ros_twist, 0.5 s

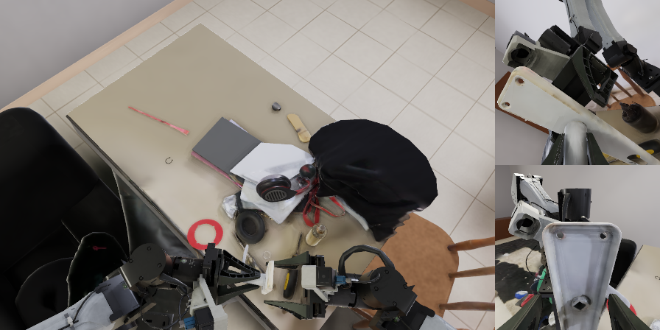R 101 -3 231, 0 100 0, 100 0 -1, 62. L 104 29 227, 1 -100 -1, -63 0 -78, 20. Camera 25 44 847, 44 2 -90, 8 -100 2

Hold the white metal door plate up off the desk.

right_twist: {linear: {x: 0.081, y: -0.110, z: 0.053}, angular: {x: -0.10, y: 0.04, z: -0.41}}
right_gripper: {position: 0.062}
left_twist: {linear: {x: -0.004, y: -0.005, z: -0.007}, angular: {x: 0.12, y: 0.00, z: -0.07}}
left_gripper: {position: 0.000}
